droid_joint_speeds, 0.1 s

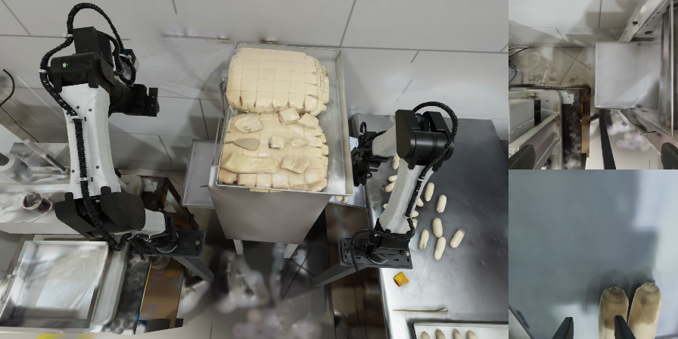R joints -2 124 49 -14 -16 14, 294 -272 69, 3 28 -96, -27 -92 -28, 30. L joints 14 77 97 -84 5 12, 273 363 487, 45 2 -89, 1 -100 -2, 94. Camera -183 43 1047, 46 2 -89, 5 -100 0

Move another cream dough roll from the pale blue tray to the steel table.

[-0.02, 0.04, 0.09, -0.04, 0.00, 0.01, 0.68, 0.00, 0.00, 0.00, 0.00, 0.00, 0.00, 0.00]
